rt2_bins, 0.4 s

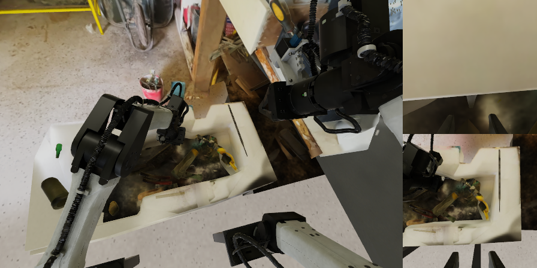R 257 -245 250, 46 8 -89, 1 -100 -9, 27. L 408 -52 -145, 13 -14 -98, -37 -93 8, 31. Camera 53 -6 572, 45 -20 -87, -23 -97 11

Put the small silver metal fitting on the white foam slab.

0 128 128 128 128 128 128 180 131 126 121 128 128 128 173
